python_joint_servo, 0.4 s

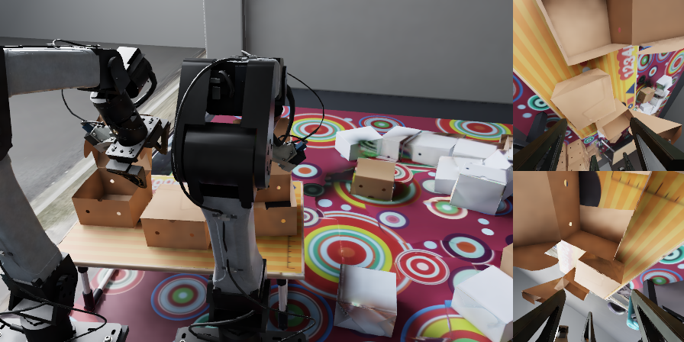R joints -5 75 61 -58 -20 69, 276 -113 153, 31 31 -90, -88 -26 -40, 87. L joints -14 80 66 -54 6 -86, 302 54 156, 34 -20 -92, 88 -28 38, 87. Camera -430 -195 579, 86 5 -50, 6 -100 0
right.servo_j([-0.093, 1.308, 1.059, -1.019, -0.347, 1.200])
right.gripper.move(0.087)
left.servo_j([-0.239, 1.391, 1.148, -0.944, 0.110, -1.507])
left.gripper.move(0.087)

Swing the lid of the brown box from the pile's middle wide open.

right.servo_j([0.105, 1.558, 1.274, -1.141, -0.220, 1.409])
right.gripper.move(0.088)
left.servo_j([-0.021, 1.658, 1.363, -1.196, 0.289, -1.168])
left.gripper.move(0.088)
